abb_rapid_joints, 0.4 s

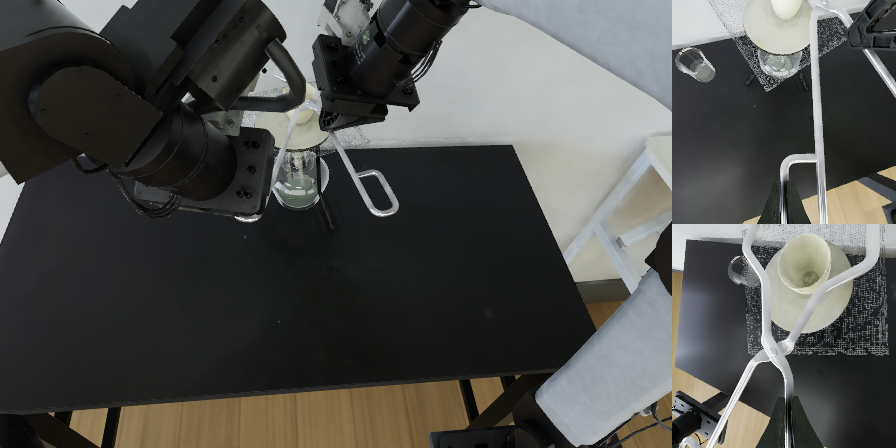R joints 26 93 90 -64 -15 18, 321 -49 225, 23 39 -89, 23 -91 -34, 5. L joints -49 72 70 -58 -13 -31, 226 45 231, 49 -22 -84, -28 -96 9, 5. Camera -79 1 569, 60 -10 -80, -10 -99 5
T_ROB_R: MoveAbsJ [25.7,93.3,90.2,-63.7,-14.9,17.6], vmax, fine, tool0;
T_ROB_R: g_MoveTo 5.4;
T_ROB_L: MoveAbsJ [-49.5,71.7,69.9,-58.0,-13.4,-31.3], vmax, fine, tool0;
T_ROB_L: g_MoveTo 5.4;

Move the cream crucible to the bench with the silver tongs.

T_ROB_R: MoveAbsJ [26.1,92.9,89.2,-62.6,-15.0,18.0], vmax, fine, tool0;
T_ROB_R: g_MoveTo 0.0;
T_ROB_L: MoveAbsJ [-49.3,70.9,68.7,-57.2,-13.9,-31.3], vmax, fine, tool0;
T_ROB_L: g_MoveTo 0.0;
